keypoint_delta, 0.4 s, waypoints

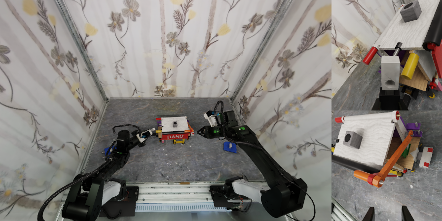R 213 681 403, -58 72 38, 81 47 34, 30. L -99 733 433, 66 27 70, 51 53 -68, 19. Camera 893, 1 77 64, 100 -1 0

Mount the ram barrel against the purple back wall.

R579539524486491481468454535 L475554627562440370597446359
